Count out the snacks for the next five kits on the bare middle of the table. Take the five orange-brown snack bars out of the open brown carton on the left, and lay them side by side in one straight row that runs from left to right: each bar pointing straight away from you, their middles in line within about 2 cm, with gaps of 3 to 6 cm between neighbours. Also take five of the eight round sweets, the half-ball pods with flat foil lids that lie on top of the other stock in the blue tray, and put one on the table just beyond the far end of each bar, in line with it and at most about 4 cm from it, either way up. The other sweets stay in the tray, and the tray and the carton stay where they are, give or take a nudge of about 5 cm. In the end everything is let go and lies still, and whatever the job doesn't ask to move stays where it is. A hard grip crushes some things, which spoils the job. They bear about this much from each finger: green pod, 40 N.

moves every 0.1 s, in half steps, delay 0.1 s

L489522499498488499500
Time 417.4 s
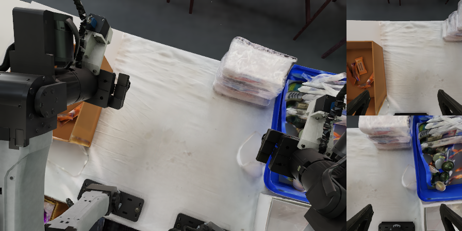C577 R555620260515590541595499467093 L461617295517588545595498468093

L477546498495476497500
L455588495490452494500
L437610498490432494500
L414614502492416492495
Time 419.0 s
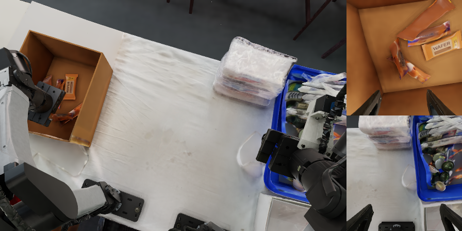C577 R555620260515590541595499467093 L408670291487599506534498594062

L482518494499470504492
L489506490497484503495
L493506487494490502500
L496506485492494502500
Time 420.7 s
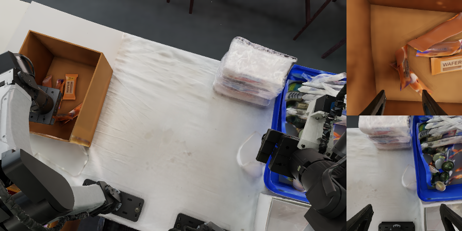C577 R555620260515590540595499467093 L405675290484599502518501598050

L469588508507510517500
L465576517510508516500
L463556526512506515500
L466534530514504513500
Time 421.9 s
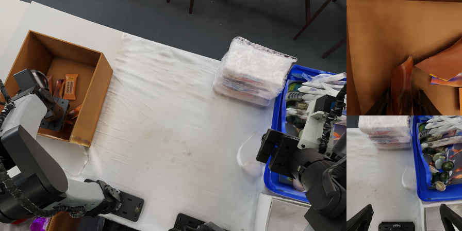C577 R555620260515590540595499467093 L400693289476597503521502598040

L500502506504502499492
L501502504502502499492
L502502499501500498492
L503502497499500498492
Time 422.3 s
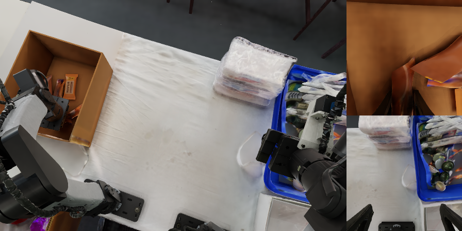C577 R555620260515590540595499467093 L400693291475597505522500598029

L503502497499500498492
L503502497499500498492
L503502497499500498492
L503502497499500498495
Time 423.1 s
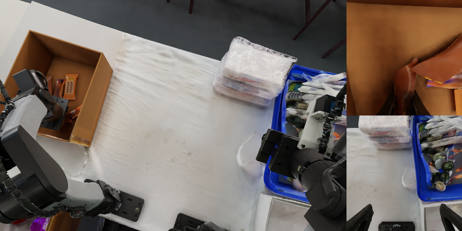C577 R555620260515590540595499467093 L400693290475597506522500598024

L502410499
L497402505
L497412505
L501446496
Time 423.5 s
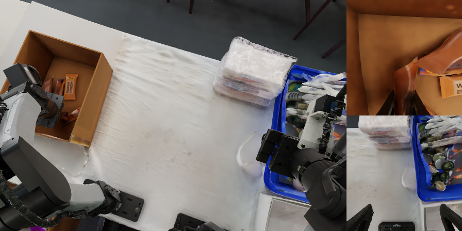C577 R555620260515590540595499467093 L400684291476597507522499598024

L502468493
L501476496
L499474502
L495474505
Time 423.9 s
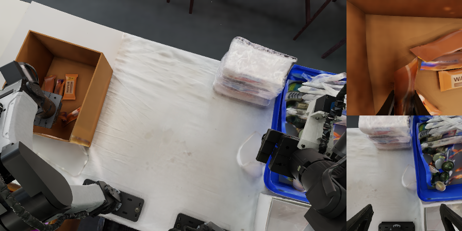C577 R555620260515590540595499467093 L401682290477597504522501598024

L494474508
L494476508
L497482505
L498492501
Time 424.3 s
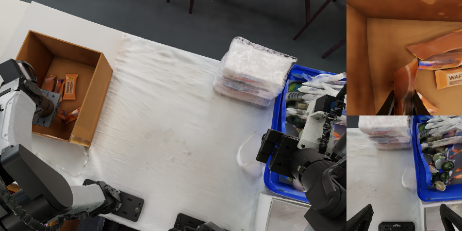C577 R555620260515590540595499467093 L400679291476597506522500598024

hold
hold
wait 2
R514512498498500501495 L504474499501504502500
R528524497496502501495 L508448498501510502500
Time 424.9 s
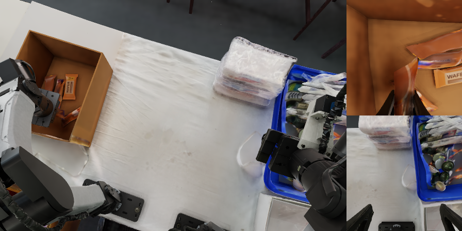C577 R555620260515590540595499467092 L400679290476597506522500598024

R554550494495502503492 L518396497503520503500
R572568498493502504492 L525360493503528503500
R589582499491500506492 L559354482503546503500
R594584504493496504492 L593368469501564502500
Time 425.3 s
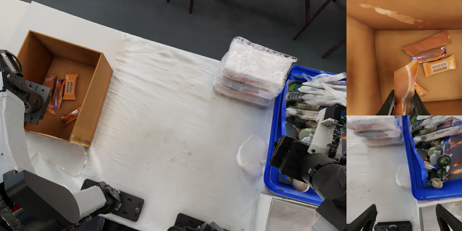C577 R564628257515593535593499462081 L400661292472595513530496595024

R599584505495496503492 L639424453496584501500
R599584505495494503492 L660464449497598503500
R600584505495494503494 L673504448499604504500
R600586503495496503500 L671526451499606504500
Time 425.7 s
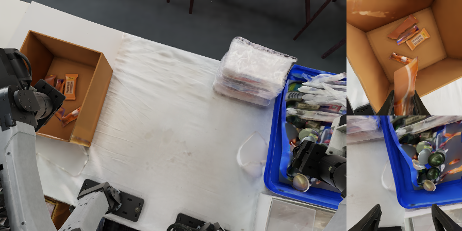C577 R580642255512595528591500459070 L421644286476593529567494574024

R593584500495496503500 L667536458502600506500
R585578500495496503500 L664538465504594507500
R569560502 L661548466503574505500
R557542504498496501500 L653554468505556505500
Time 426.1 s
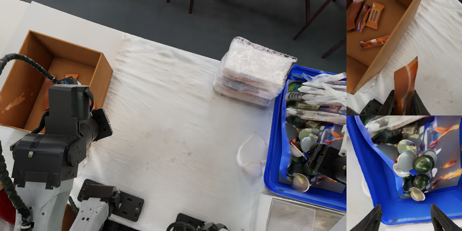C577 R595657254508597523591502458068 L450648277493591540597496526024

R537514507 L646562472505530505500
R521498509503496495500 L641566477509512502500
R510494506 L639572484508498500500
R505496505 L639574486510492497500
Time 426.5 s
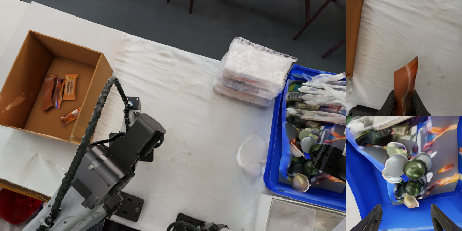C577 R600661254509597522591501458068 L476656269503591540600499494024

R503496503 L645572486513490494500
R502496501 L651572483514492492500
R502496501 L653568482514496490500
L661560482513498488500
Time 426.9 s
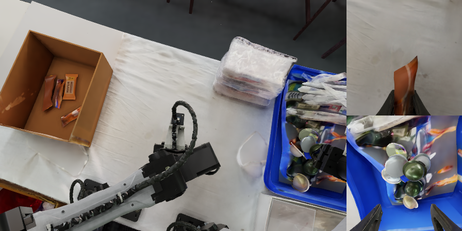C577 R600661254509597522591501459068 L499670263500592540599505488024

L663556484513500486500
L662556480511502487500
L628548485510502489500
L598540489508502492500
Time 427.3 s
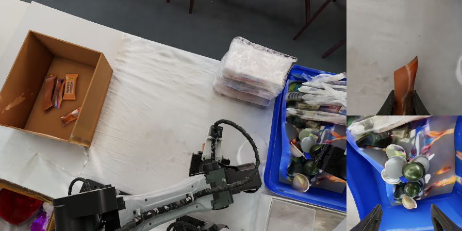C577 R601660254510597523591500460068 L524680258504590543599503484024

L553522496507500494500
L525514502505498497500
L507508504506496498500
L503510503
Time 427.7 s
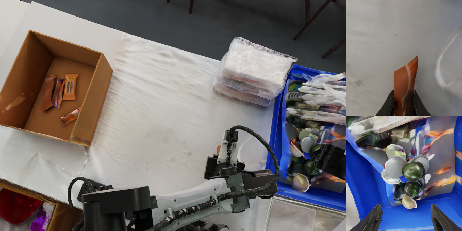C577 R601660254510597523591500460068 L533683257508590544599500483024

L503510503
L502510501
L502510501
L502508499
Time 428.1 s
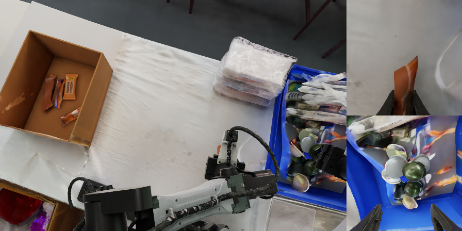C577 R601660254509597523591501460068 L533683257507589545599500484024

hold
hold
hold
hold
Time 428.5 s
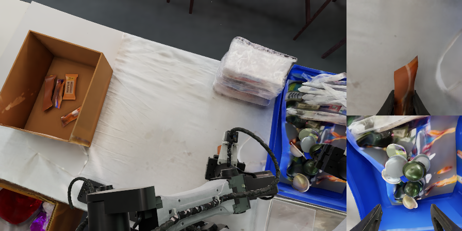C577 R601660254509597523591501460068 L533684257507588546599500484024

R502506493501488498500 L498506499498498501500
R503512489503476495500 L498512494496496501500
R506524476506452490500 L497520490492492502500
R506536467509432485500 L496528486490488501500
R505558465511420480500 L496530485488486501500
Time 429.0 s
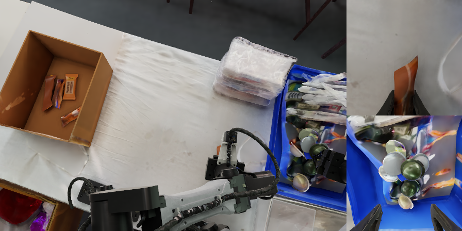C577 R602663251507597525596500471068 L533686257505589546599501487024

R507570471515416477500 L497532480485486500500
R504576491513436480500 L497528482487490499500
R504576509510456483500 L498524484489494499500
R506566521507474488500 L500520485491496498500
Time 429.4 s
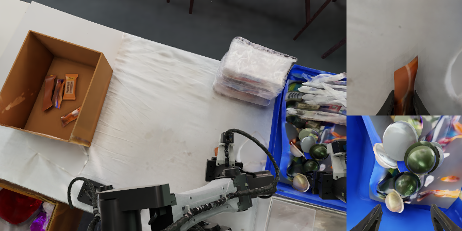C577 R602674244503595531600496502068 L533690256502590544600501493024

R507558525506486490500 L499522488492498500500
R505544526504490493500 L495526489492500502500
R502536522503494495500 L493526489492500502500
R497532519 L493526489492500502500
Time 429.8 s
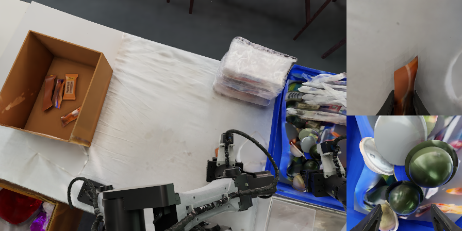C577 R604682247505594533599492508068 L534692256503590543600500494024

R493532514 L489526489492500502500
R490526511 L487524489493500504500
R489518507 L485520490493500504500
R489514505501498502495 L487516489493500504520
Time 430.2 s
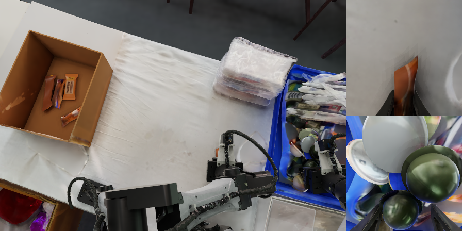C577 R605685248506594534599490510068 L534693256503590543600499495024

R486512504501498502495 L487514489493500504520
R486512504501498502492 L485514490493500504512
R486512504501498502492 L487514489493502504500
R489508505501498502492 L487512491493502504500
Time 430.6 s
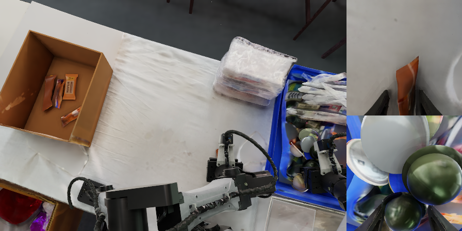C577 R604686248506594534599490510059 L534694256503590543600499495043

R493504504501500502492 L490510492495500503500
R496502501501500502492 L489510490495500503500
R496502501501500502492 L489510490495500503500
R496502501501500502495 L490510492495500503500
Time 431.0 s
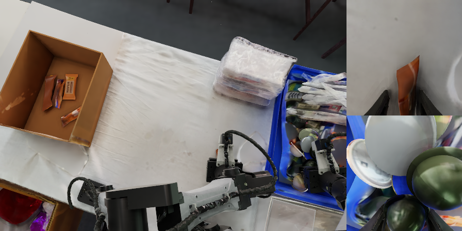C577 R604686249505594534599491510054 L534694256503590542600499495043

R496502501501500502495 L490510492495500503500
R496476499501500502506 L490510492495500503500
R495450495 L490510492495500503500
R496426493 L490510492495500503500
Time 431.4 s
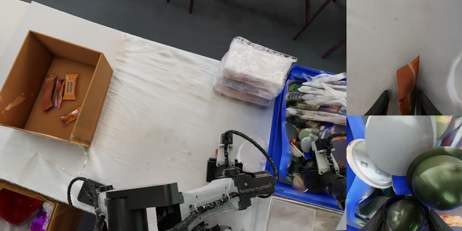C577 R603686249505594534599491510054 L534694256503590542600499495043

R499406490 L490510492495500503500
R506416492502500493500 L490510492495500503500
R504440493500500494500 L490510492495500503500
R502464491 L490510492495500503500
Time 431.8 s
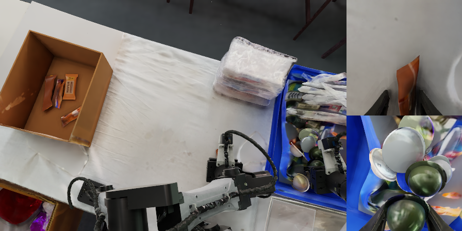C577 R603678249504594535599492511054 L534694256503590542600499495043

R504474491 L490510492495500503500
R510474491 L490510492495500503500
R513472494500502494500 L490510492495500503500
R512474497500500494500 L490510492495500503500
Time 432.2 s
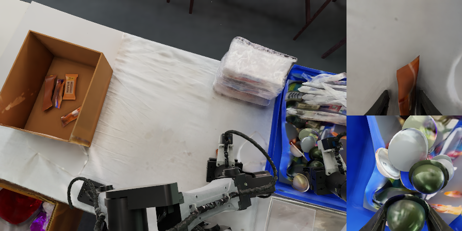C577 R602677248502594534599494511054 L534694256503590542600499495043

R509480496500500494500 L490510492495500503500
R505488495 L490510492495500503500
R503496495 L490510492495500503500
R501502496 L490510492495500503500
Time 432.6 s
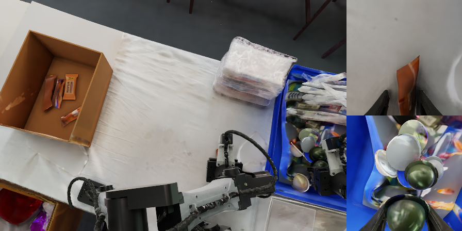C577 R603674248505594535599491511054 L534694256503590542600499495043

R501504498 L490510492495500503500
R501504498 L490510492495500503500
L488510493495500503500
L488510493495500503500
R498492501 L488486493495500503500
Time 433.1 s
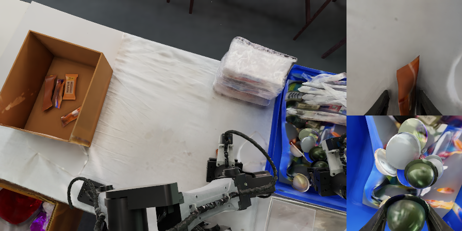C577 R603674248505594534599491511054 L534694256503590542600499495043

R494484500 L488460493495500503500
R490464501496498501500 L486422493
R488444503496496499500 L489386497
R473430509494494500500 L471368514
R456428514490492501500 L434372526501502498500
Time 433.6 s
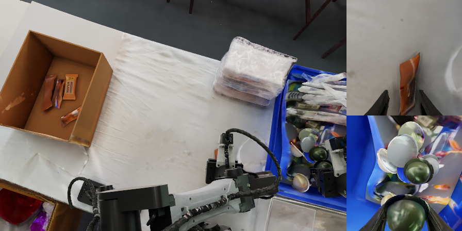C577 R603669248506594533599490511054 L532686254502592539600501494043

R428446523487492506500 L382400537
R414462527485492506500 L347426549502504508500
R406482529486496508500 L335442550501508510500
R406494529486500508500 L342444550502510506500
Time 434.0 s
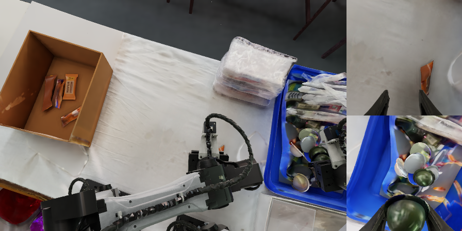C577 R594659253505595529597489519054 L516672260503592539600498497043

R404508527486502508500 L349442548501514504500
R406514527484502508500 L351444546501516504500
R410514526485502506500 L352448543500518506500
R412512527485504504500 L354452541500520508500
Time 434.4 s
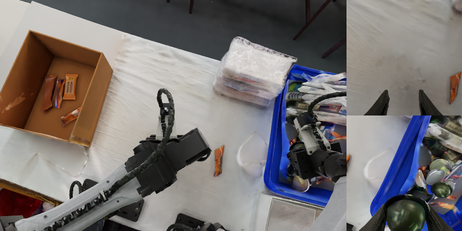C577 R579657259502597524596492525054 L490663270504591540600497499043

R414516527485504504500 L354454536498524509500
R415520529485504504500 L358454535498528509500
R418532526485504504500 L365452536498532507500
R422540525484504502500 L372444540501538504500
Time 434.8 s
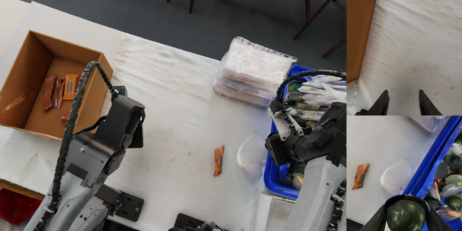C577 R565658266501598518595493530054 L462657277499593538600499503043

R428550525484504502500 L378438549506548500513
R433558528484504502500 L377442553506558500513
R442574530484504500500 L378450555506570500507
R446586531484504500500 L378456557509580502500
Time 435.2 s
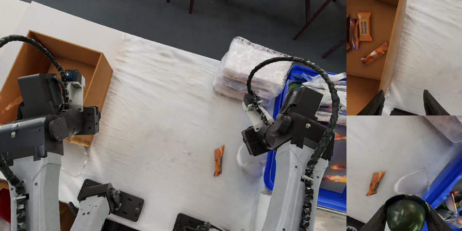C577 R552663270500599511594496534054 L437651284502594534600499497055

R450588530484504500500 L390494552509590502500
R454584531485502500500 L401524547511596503500
R462576529489502499500 L442572532509592504500
R467570523489502499500 L471604522509586504500
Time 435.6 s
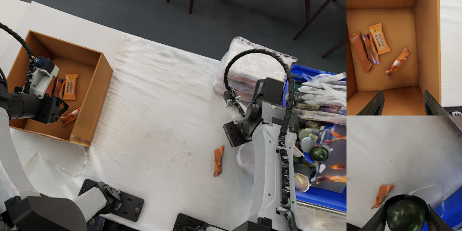C577 R544674275499600504593499537054 L416656291515595527593495464055

R475556517492504500500 L492590517514568505500
R480546511494504500500 L493570520516552506500
R487534506494504500500 L490530525518534506500
R492526500496504499500 L490504523518520506500
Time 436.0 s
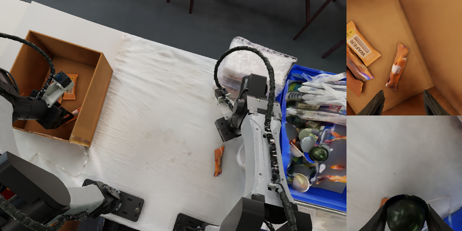C577 R540680278499600502593500537054 L415672291524595519578493437055

R495524495494504500500 L493490520515512502500
R495524495494502500500 L498488515513506501500
R494524493494502500500 L499488511510504499500
R494524493494502500500 L499488511510502499500
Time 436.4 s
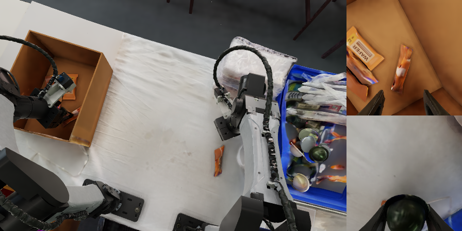C577 R540681279500600502593499537054 L414674293523595521574497433055

R494520493494502502500 L500490508508502500500
R497512495 L500490506506500500500
R499504498 L499492502
L498492501
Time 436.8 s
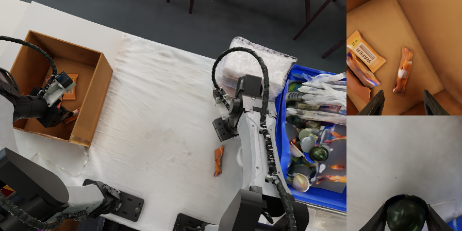C577 R539683278500600500593500536054 L414673294524594523573498432055

L498492501
L500496500
hold
hold
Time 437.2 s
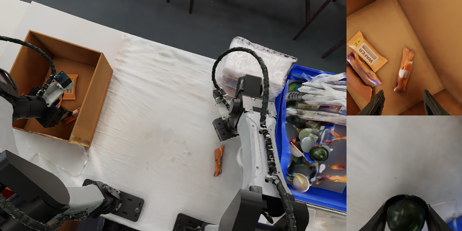C577 R539683278500600500593500536054 L414672294523594525573499432055

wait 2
R500504500505502503500 L500514500498498501500
R498508501511504503500 L499526498497494503500
R498512501520504507500 L499552498493488504500
R498506509529506509500 L498572499489482507500
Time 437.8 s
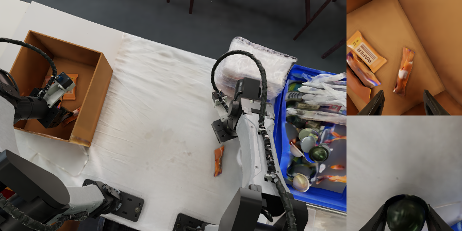C577 R538686276498600499593502535054 L414674293523594525574499433055

R503496520537508509500 L492576500489480511500
R504492530543508507500 L488578503489480511500
R502496532544508509500 L485566506490484511500
R502498532542508510500 L485556506492488508500
